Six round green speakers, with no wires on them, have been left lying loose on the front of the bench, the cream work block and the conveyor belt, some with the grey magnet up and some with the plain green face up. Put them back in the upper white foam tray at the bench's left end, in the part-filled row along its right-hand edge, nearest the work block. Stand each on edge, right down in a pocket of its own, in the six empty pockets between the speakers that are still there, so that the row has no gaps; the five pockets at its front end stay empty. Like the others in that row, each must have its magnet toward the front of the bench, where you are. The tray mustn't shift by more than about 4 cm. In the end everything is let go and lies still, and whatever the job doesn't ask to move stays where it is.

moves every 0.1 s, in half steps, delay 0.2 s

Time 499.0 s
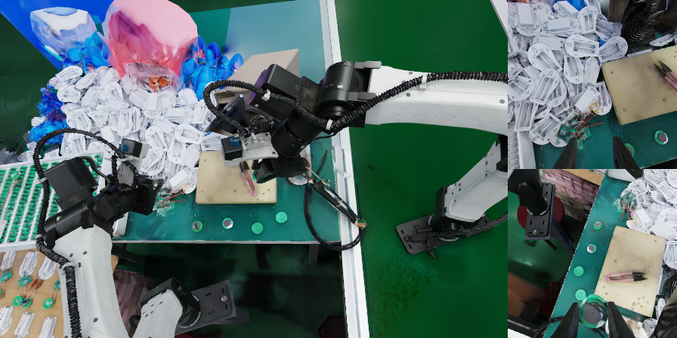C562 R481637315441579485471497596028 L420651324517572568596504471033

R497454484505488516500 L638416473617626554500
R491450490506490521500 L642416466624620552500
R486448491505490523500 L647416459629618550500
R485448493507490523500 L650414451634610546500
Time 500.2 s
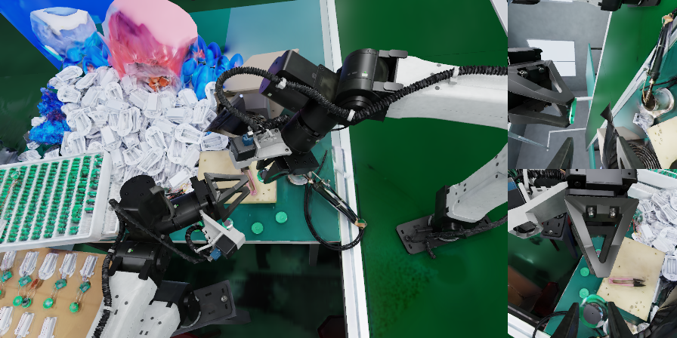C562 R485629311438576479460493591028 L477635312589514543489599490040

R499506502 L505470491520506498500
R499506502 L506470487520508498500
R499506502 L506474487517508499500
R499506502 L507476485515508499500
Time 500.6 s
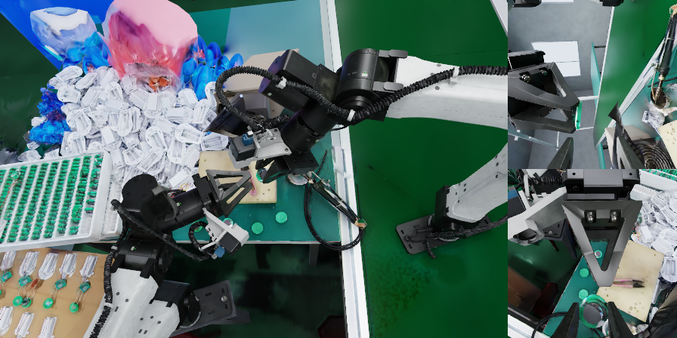C562 R485629312437575479460492591028 L478633313589511545488599498040

R499506502 L506480487511508499500
R499506502 L506484487507508498500
R499506502 L503488491505506497500
R499506502 L503490492
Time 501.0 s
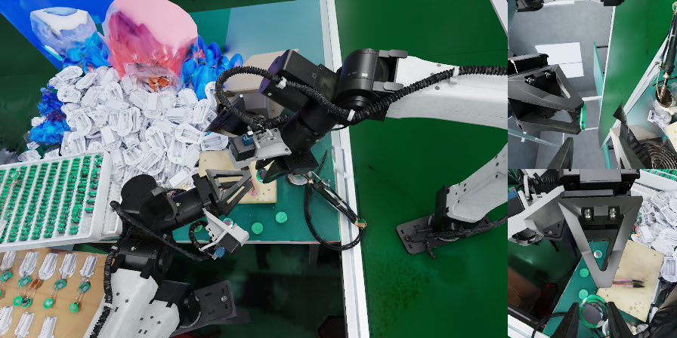C562 R485629312437575479460492591028 L479631313589510544488599502040

R499506502 L501494496
R500506500
R500506500
R500504500
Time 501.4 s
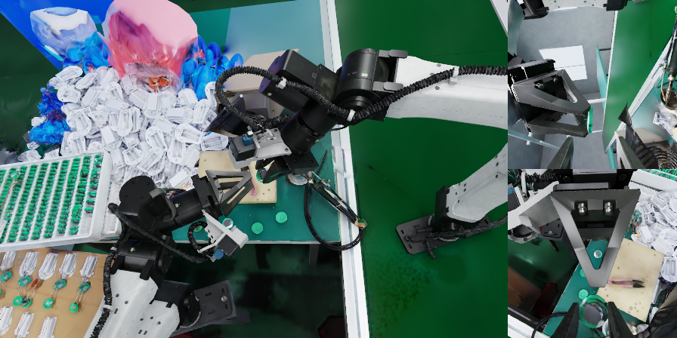C562 R485629312437575479460492591028 L479630312590508542489599505040

hold
hold
hold
hold
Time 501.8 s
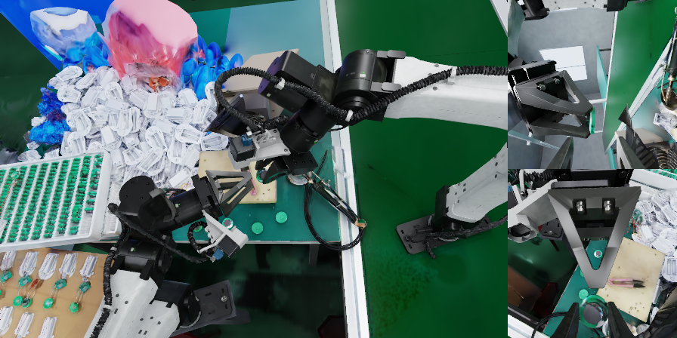C562 R485630312438575479460493591028 L479630312591508542489599505040

R496502501
R492506499
R484506497501498498500
R479504495
R477498494
R480496495500498500500
R486492497
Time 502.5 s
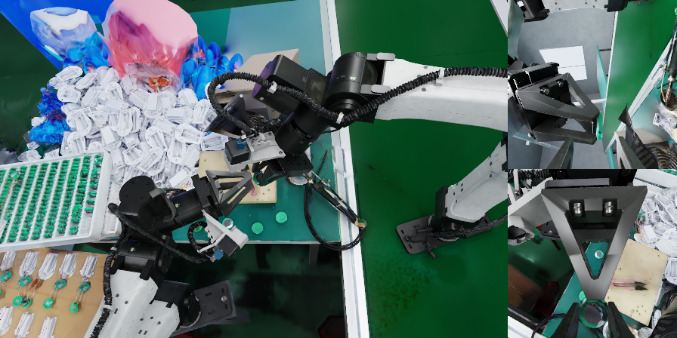C562 R483631311440576477458494591028 L479630312591508542489599505040

R490494499
R499498497
hold
hold
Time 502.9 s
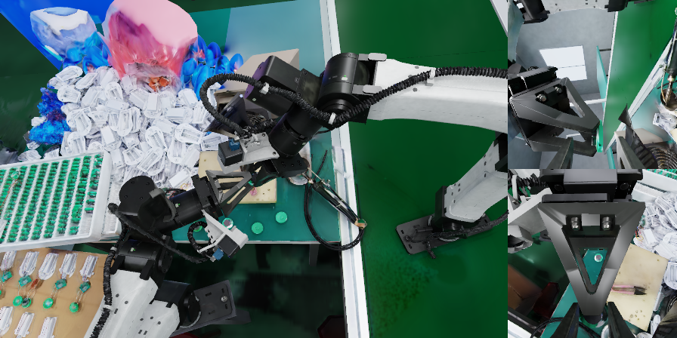C562 R480631311439576477458493590028 L479630312591508542489599505040

hold
L500500500500500500466
L500500500500500500466
L500500500500500500485
hold
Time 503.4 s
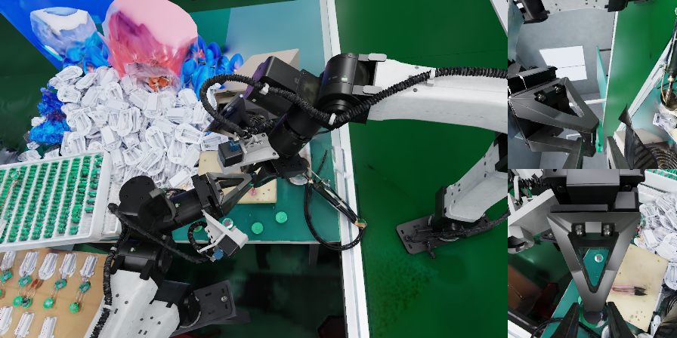C562 R480630310439576477457493590028 L479630312591508542489599505014

hold
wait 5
R500502500502500501515
R500502500502500501515
R500502500502500501510 L500498500500500500506
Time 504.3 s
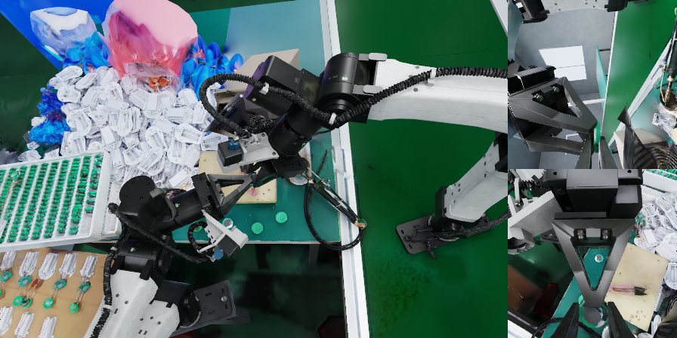C562 R480630310439576477458494590030 L479630312591508542489599505007

hold
hold
hold
R516510503499506502500 L484500499488492498500
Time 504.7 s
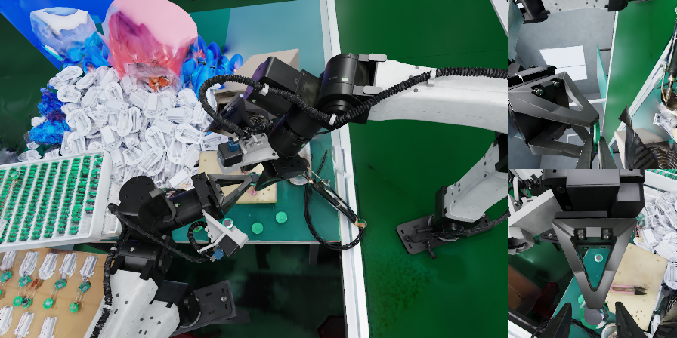C562 R480630310439576478458493590041 L479630312591508542489599505006

R532518506497512501500 L470500496476486496500
R531552489495542503500 L439506500453472490500
R516566472494570511500 L416514505429462484500
R495590454493602515500 L398530514404450472500
R470600458493626521500 L394544513386444461500
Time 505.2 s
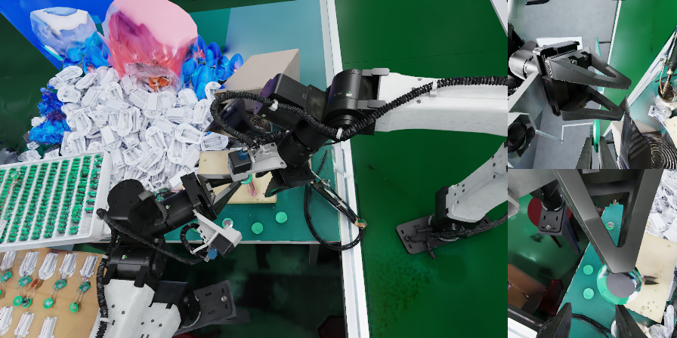C562 R486640308442579482466497594041 L472627313586508551492600497006

R458602488494648525500 L397554512378438448500
R458604513492662529500 L401558513376432441500
R474600557492660529500 L407562513381426434500
R498592586495652528500 L406560515385416434500
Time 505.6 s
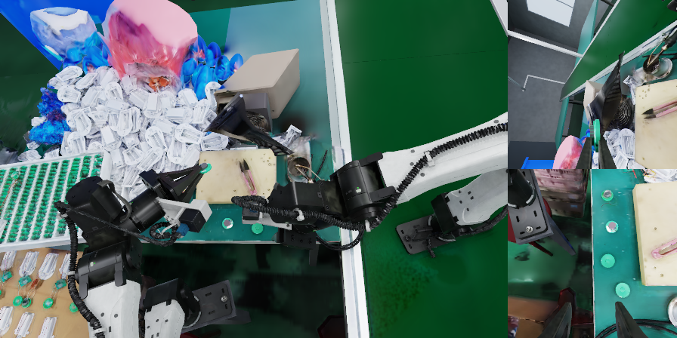C562 R486662294443581510514497599041 L452628319566523572517588457006

R515556604497618528500 L406558517392406434500
R521532606500588525500 L401554519398398434500
R519516587504556520500 L396554520404390436500
R517522563507534511500 L392552520410384436500
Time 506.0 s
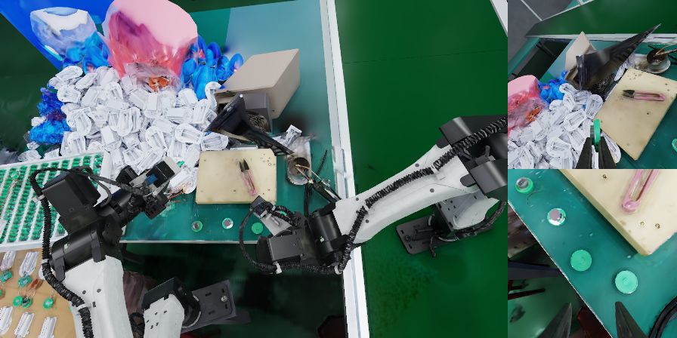C562 R486679300455579542570502571041 L437634323545544578562548438006

R512518538507518504500 L390550520417378440500
R508512526508510503500 L389548517422372442500
R508504526508508501500 L389548517429368448500
R509504524509508499500 L388544513434364452500
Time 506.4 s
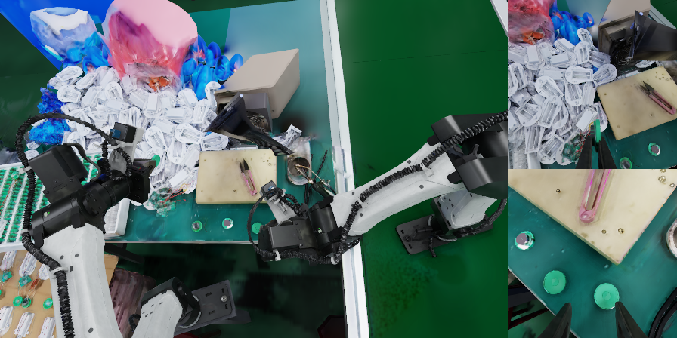C562 R487682307458577548580508559041 L423638328523563574593508465006

R511504525509508499500 L388544513440362459500
R511504525509508499500 L387544510443360464500
R509504522508506496500 L385546510448356472500
R508504515505504497500 L382548506449354476500
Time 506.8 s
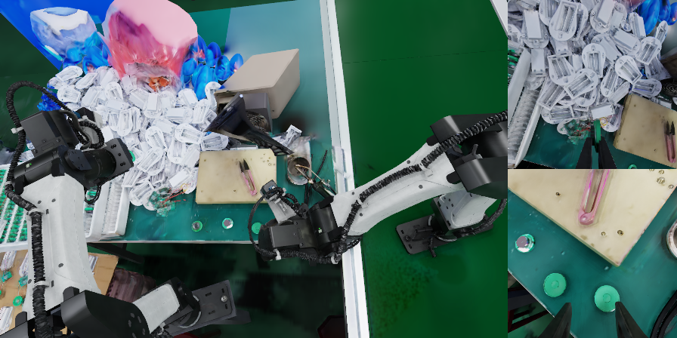C562 R487682308457576549581509558041 L404643335495583555590480538006

R504502508 L376554504452354486500
L368556502452354492500
L371564494458380499500
L376568485462404500500
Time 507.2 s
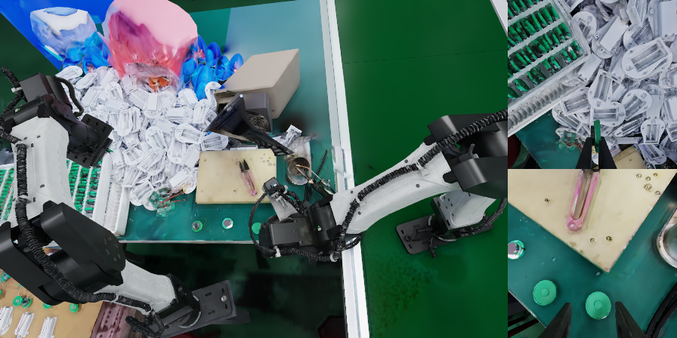C562 R488682310459575552582507556041 L388646344480593532549481585006

L408572467468440500500
L440570465473466499500
L476562458475486498500
L490554467479494499500
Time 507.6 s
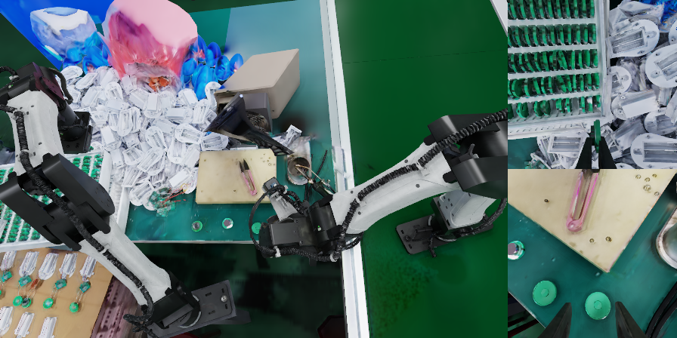C562 R488682310459575552583506556041 L368654352471595511500489599006

L496554467479496499500
L496554469481498500500
L494546473483498501500
L493542477485498501500
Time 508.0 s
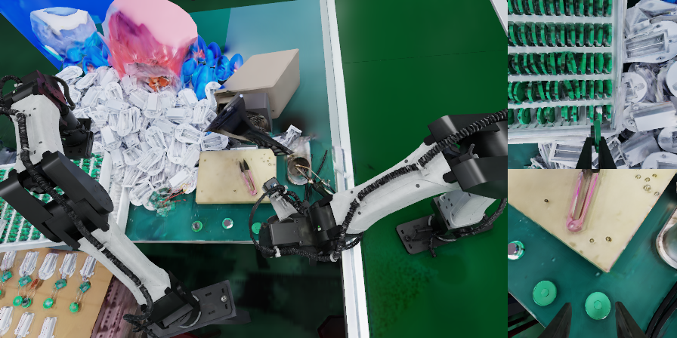C562 R488682310459575552583506556041 L366660350472596505494493600006

L493534477485498501500
L494534475485498501500
L494532473483500501500
L494532473483500501500
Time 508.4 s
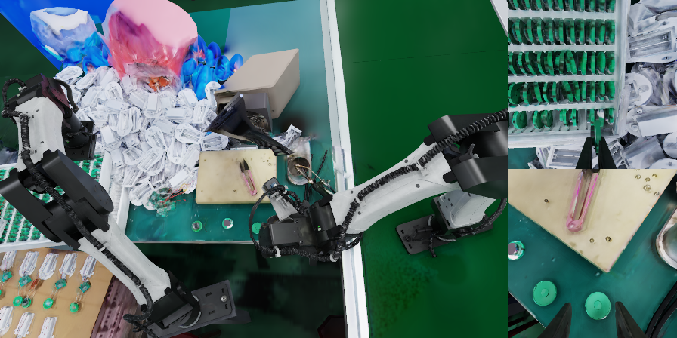C562 R488682310459575552583506556041 L366662350472596505494493600006

L494530473483500501500
L494528473483500501500
L496526475485500499500
L498522480487500500500
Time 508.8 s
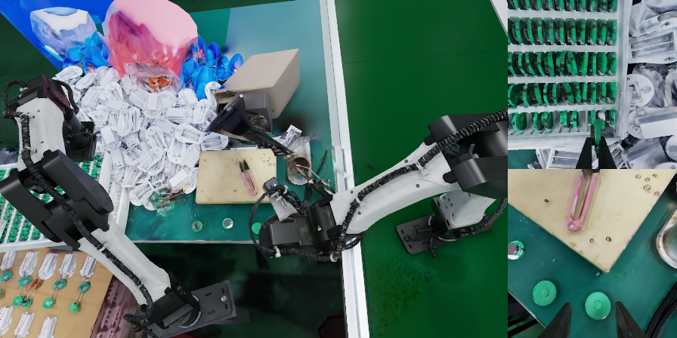C562 R488682310459575552583506556041 L366663349471596504494494600006

L499516485490500499500
L501508492494502498500
L501502496
hold
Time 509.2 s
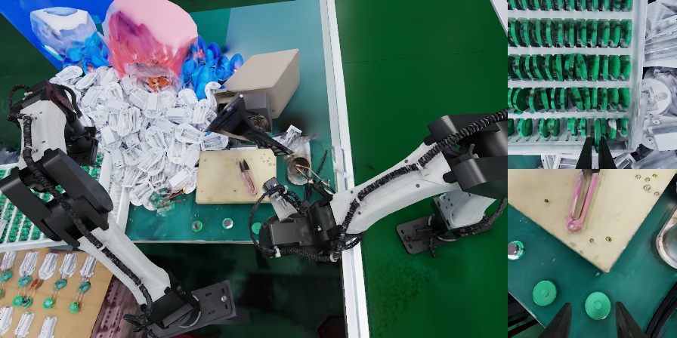C562 R488682310459575552583506556041 L365666347471596499493498600006

L503498499
L504498499
L504498499
L504498499
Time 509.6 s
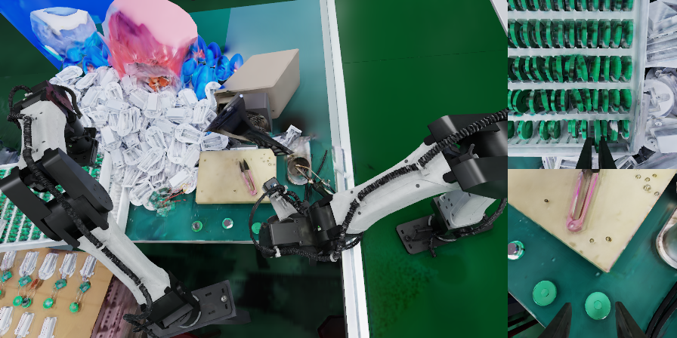C562 R488682310459575552583506556041 L365666347471596499493499600006

L503498499
L503498499
L503498499
hold
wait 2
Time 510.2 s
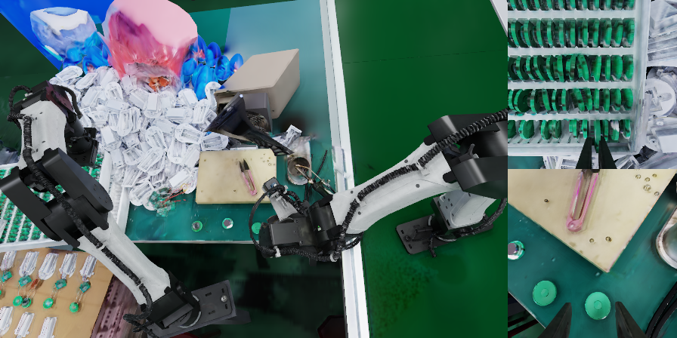C562 R488682310459575552583506556041 L365666347471596498494500600006

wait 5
L502496501
L504496499
L504496499
L505496497
L503496497
L503496497
L505496497
L503496497
L503496499
L503494499
L502494501
L502494501
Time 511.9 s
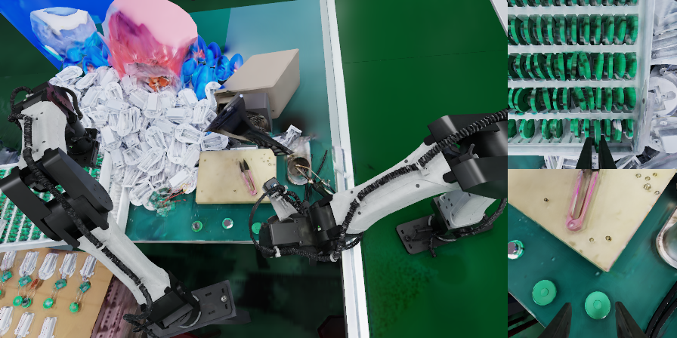C562 R488682310459575552582506556041 L365667346472596498494500600006

L499490502
L499490504
L499490502
L499494502
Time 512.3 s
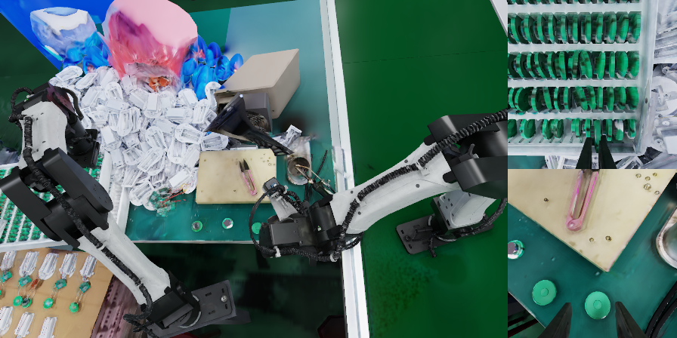C562 R488682310459575552582506556041 L366667346472596498494501600006

L499496502
hold
hold
hold
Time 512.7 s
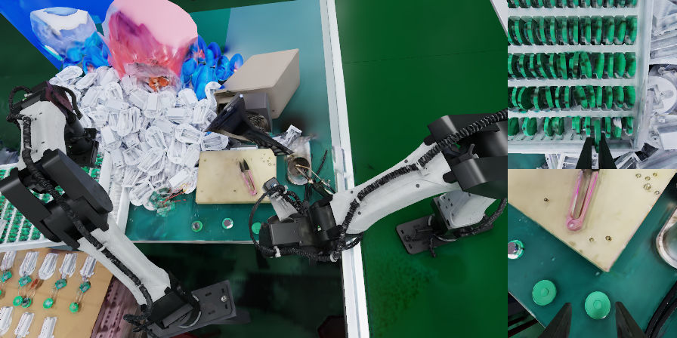C562 R488682310459575552582506556041 L366666346472596499494500600006

L499508502498500499500
L499514502496500499500
L499514502
L499516502
L499516502
L499516502
L499516502
L499516502
L497516501
L497516501
L497516501
L499514502
L497510501
L497504501
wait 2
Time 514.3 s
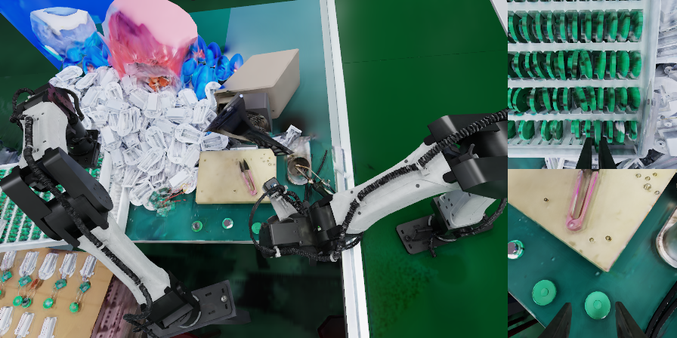C562 R488682310459575552582506556041 L366668346473596497494501600006

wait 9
R497500501 L503496510505500497500
R496502501 L509496518509500492500
R495506503501500498500 L511498518511502491500
R493510502501500496500 L514504520512502489500
R493512502501500496500 L513506517510502491500
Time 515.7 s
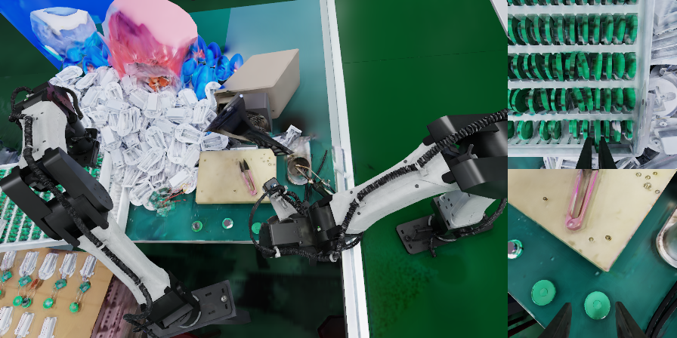C562 R488683310460575552583506556042 L365667347472596498494500600006

R493514502502500494500 L516510516508502490500
R493510502 L516514516506502489500
R491508501501500496500 L514516513506502489500
R489502501 L514518513506502487500
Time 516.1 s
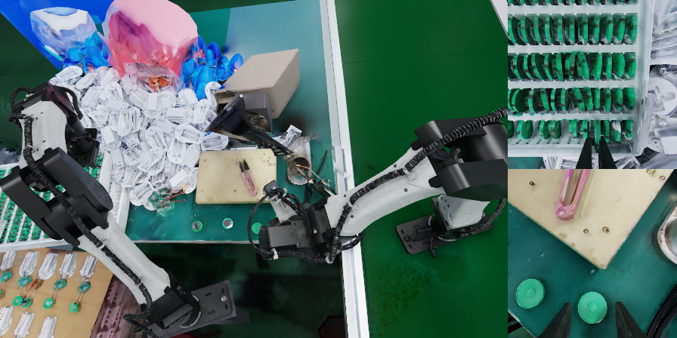C562 R489687311463577553583501556042 L365667347472596498494500600006

R489498501 L513520513506500487500
R485492499 L514520513506502489500
R487492500 L516518514506502489500
R487492500 L513516511503502491500
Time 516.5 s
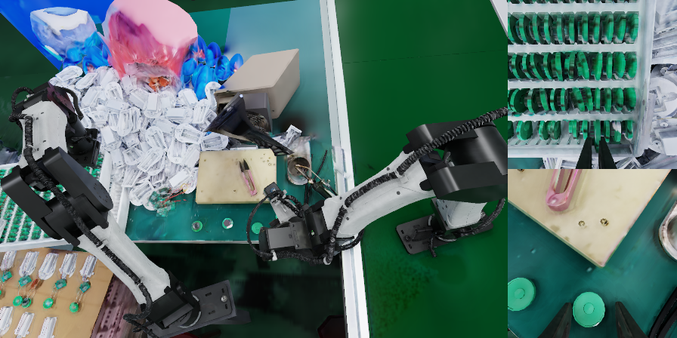C562 R490689311465577553583499556042 L365668347473596498494501600006

R487494500 L509514505503500492500
R487494500 L504514499499500496500
R487494500 L501510496496500499500
R490494499 L503508497
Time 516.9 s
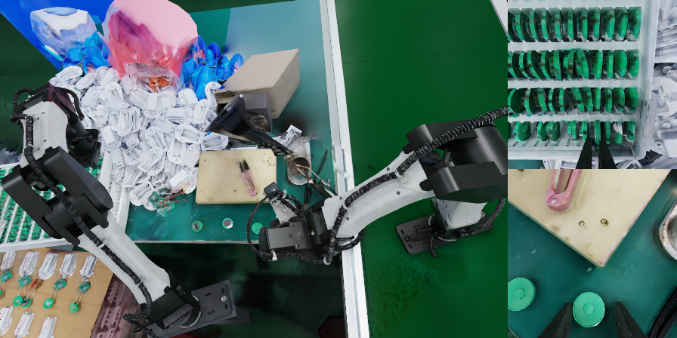C562 R490689311465577553583499556042 L366668347474596497494501600006

R492494499 L503508499
R494494498 L500506500
R494494498
R496496499
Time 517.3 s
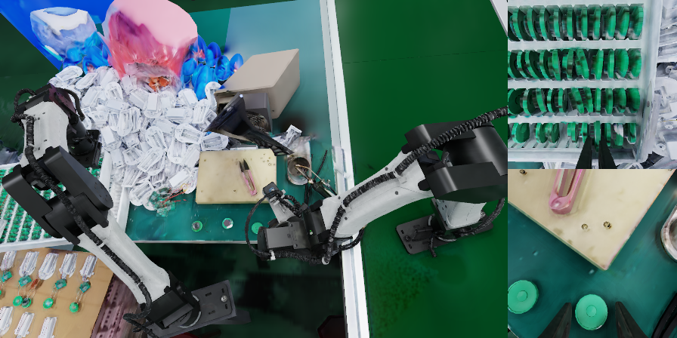C562 R489689311465577553583499556042 L366669347474596497494502600006

R496496499
hold
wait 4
R500502500501500498500 L500500500500500500514
R500504500 L500500500500500500505
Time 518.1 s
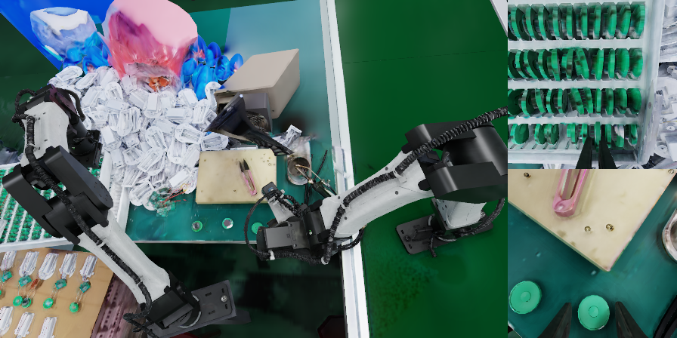C562 R488688311464577553583500556042 L366670347474597496494502600006

R502504501501500498495 L500494500502500501500
R504506501499500497495 L503488499504500501500
R504506499499500496493 L502478501506500502500
R504506499 L502468501508500503500
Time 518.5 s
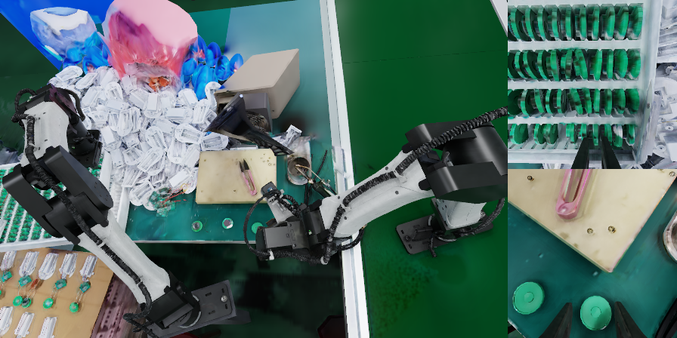C562 R488688311464577553583500556039 L365669347474596497494502600012

R504506499499500496487 L510454497508500503500
R508508501499500496489 L517440493508500503500
R507494498499500496494 L549422479511504499500
R503480497 L579406461515508494500
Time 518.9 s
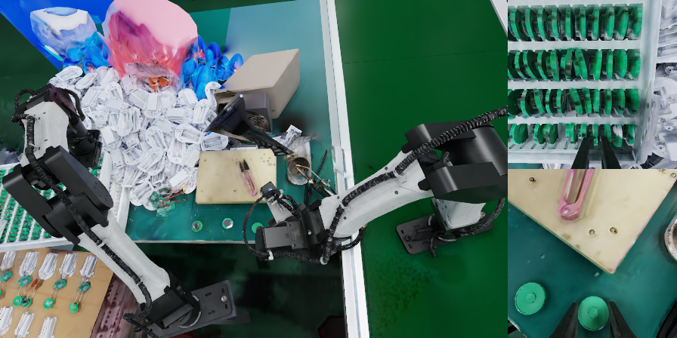C562 R488688311464577553583501556028 L365669347474596497494502600012

R496454486499496497500 L620400444525520481500
R489432477498492499500 L648408436532532469500
R484406467496476505506 L662424434538544458509
R479384461493462508500 L667436443543554453509
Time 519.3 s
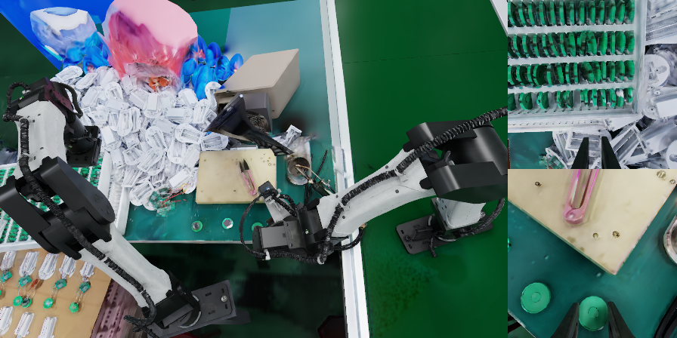C562 R487686310465578552583499556027 L375658342475597505498494600012

R474362457491436514500 L672442446549564449513
R466352457490418518500 L675442450554570447508
R466354469492400525500 L675436450560576447511
R463356483493390533500 L678434448563578445508
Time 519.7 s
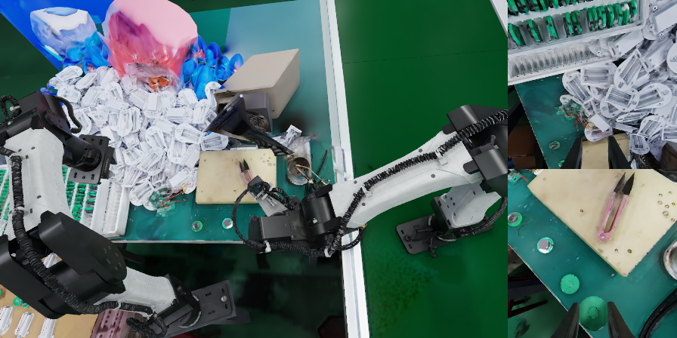C562 R483671306454578542571504571027 L397649331497597526518475595026

R460360493497382546500 L678432442563578445509
R459366490501376553500 L682430437563578445505
R456376492507372559500 L684428436562576447500
R453378495509372566500 L684426431562572449500
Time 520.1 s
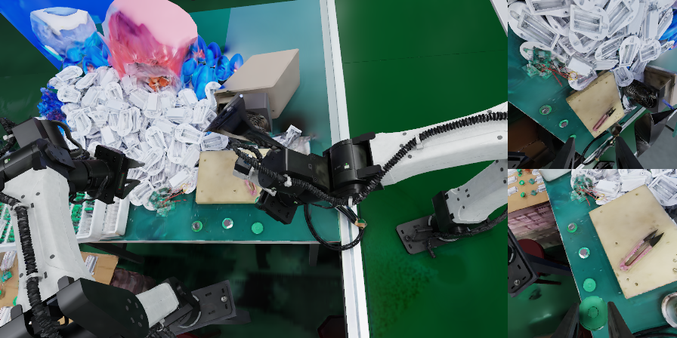C562 R480652310433573511532515593027 L419641323530584546539446574038

R444380496512380572500 L670432439556562453500
R440396497514388572500 L660440445551554456500
R443430483513408561500 L622456463535538465500
R444450477510426552500 L586466483526522473500
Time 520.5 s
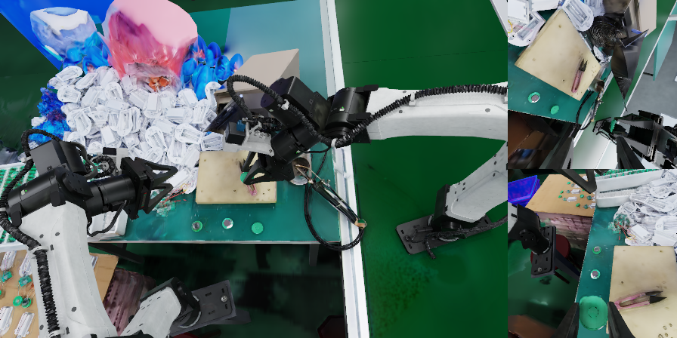C562 R473640318422558475481516597027 L442634314559564549547423544040

R453450463505450540500 L549472500518510479500
R461444459504466531500 L529478501514504484500
R470438458502478526500 L519478500511504485500
R469440460501484522500 L519480494511506487500
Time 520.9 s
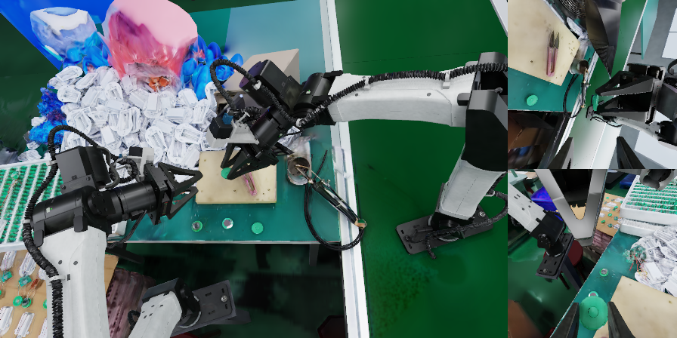C562 R465638319424546454452508587027 L454632311569555547544417533040

R472454459501486517500 L520482492511506487500
R472462465498490512500 L520482492513506487500
R474468470498492512500 L518484491510506489500
R477466475499494510500 L515486494507506492500
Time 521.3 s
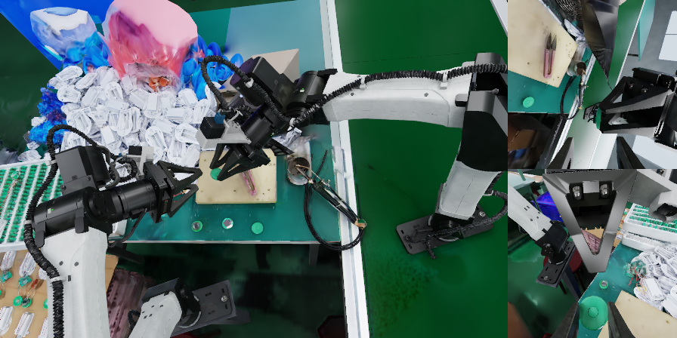C562 R461633315424543451447503585027 L454631312570553548542415532040

R480470478499494510500 L509492499504504495500
R481470481497496509500 L504498499
R487476483497496508500
R488480485497498508500
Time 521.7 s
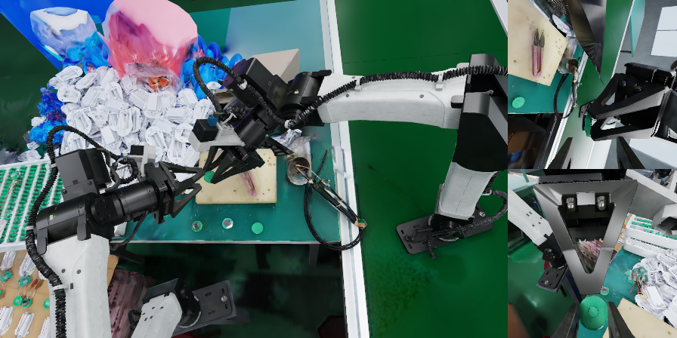C562 R458631314424542450445502584027 L456629311573548549540412528040

R490478486497498508500
R490480486497496508500
R490480486499496508500
R490480486499496508500
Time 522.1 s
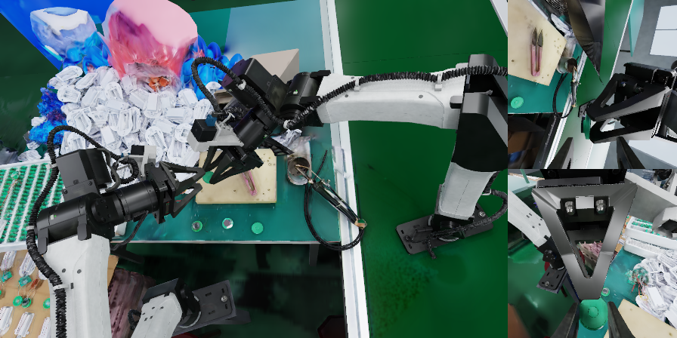C562 R458631313425542450446503584027 L456629311573548548539412527040

R492480487499496508500
R494484494500498506500
R497488497
R499492497
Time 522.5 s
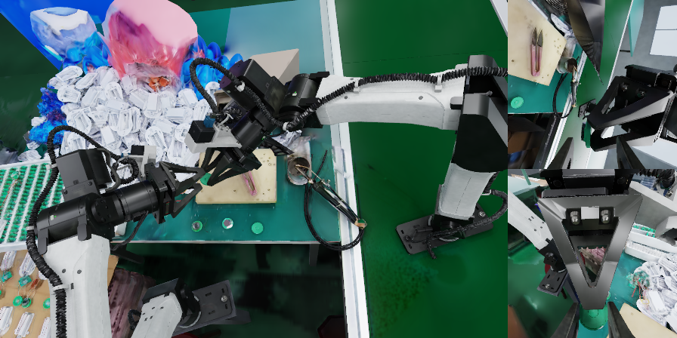C562 R457630312424541449445502583027 L456629311573548548539412527040

R501496498
hold
hold
hold
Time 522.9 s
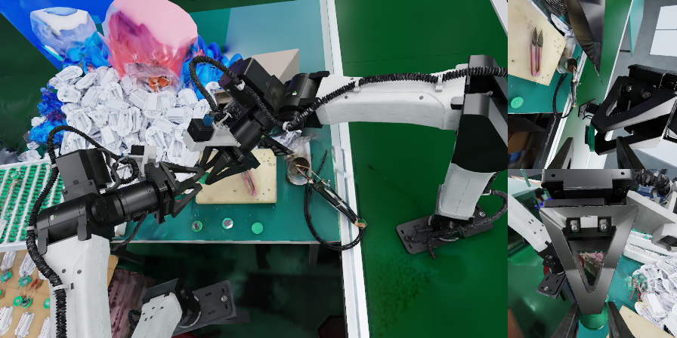C562 R457629312424540449445501583027 L456629311573548548539412527040

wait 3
L498502499499500502467
L498502499499500502467
L498502499499500502485
R501504498 L502494501
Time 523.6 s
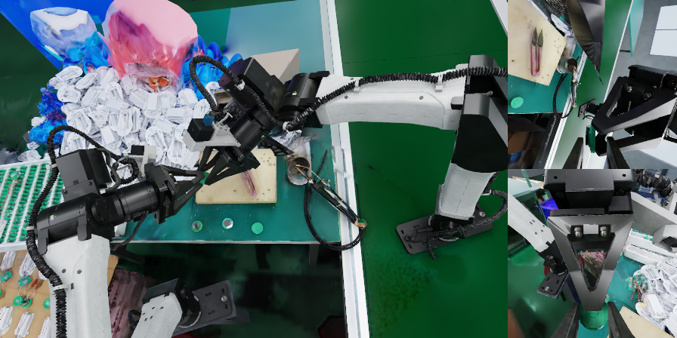C562 R457628312424539449445501583027 L456629311573549548540413528014

L502494501
R501502496 L502494501
L502496501503502499506
L502496501
L502496501
L502496501
L502496501
L502496501
L502496501
L502496501
L502496501
L502496501
L502496501
L502496501
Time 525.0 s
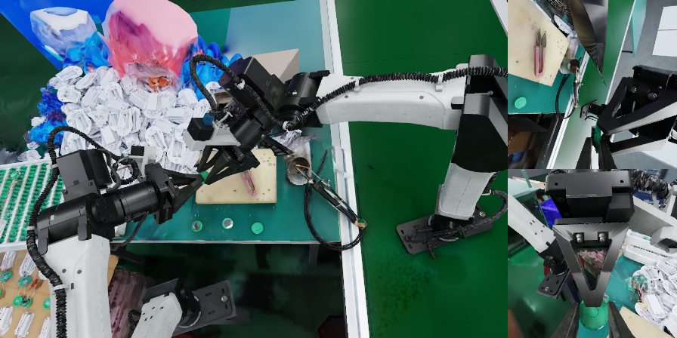C562 R457628312424539449445501583027 L456630311572549548541413528006

R501502498500500500515 L502496501
R501502498500500500515 L502496501
R502502501500500500510
R502502513 L495502503
R502502518 L495504503
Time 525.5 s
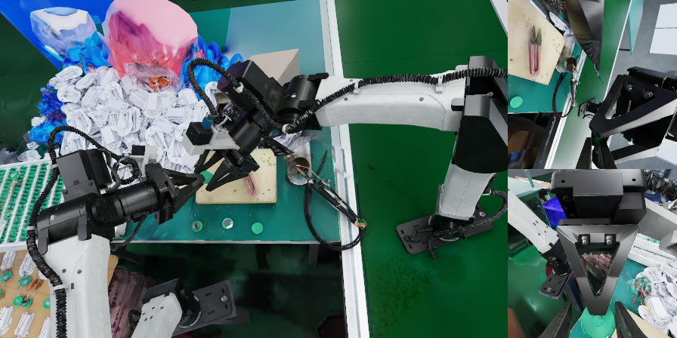C562 R456628310424539447443501582041 L457629311574547548539412527006

R502502513 L495504503
R503502510 L480500497494492506500
R503502510 L463498496488486511500
R512514515499506496500 L429506499475474519500
R520522517499510491500 L399524504462462525500
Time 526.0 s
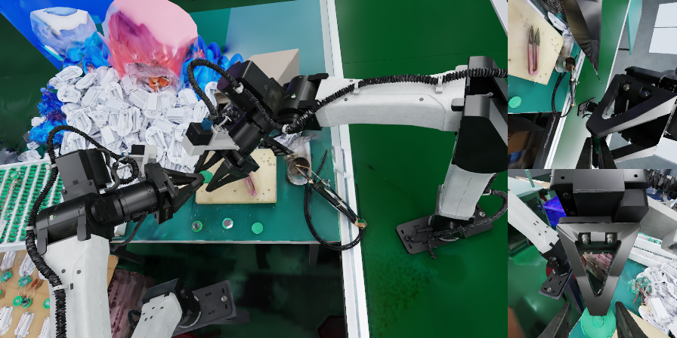C562 R456628310424539447443501582042 L456628311574547549539412526006

R513560500496530475500 L365548520446448535500
R500578487494550462500 L349566523436440540500
R482598479500582451500 L345576521426434543500
R463604471503602448500 L338578523422426543500
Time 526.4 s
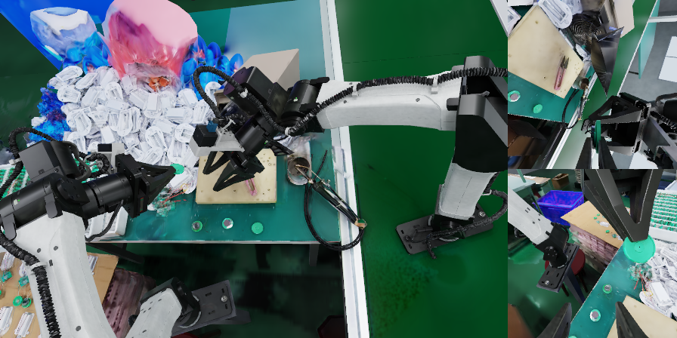C562 R459637312425546453451508587042 L440628317557561555541421546006

R462614487509620455500 L334574524423422546500
R463626515515632461500 L325572525423420546500
R471642547518624470500 L321570524429424548500
R479640563520612479500 L319564523433426547500
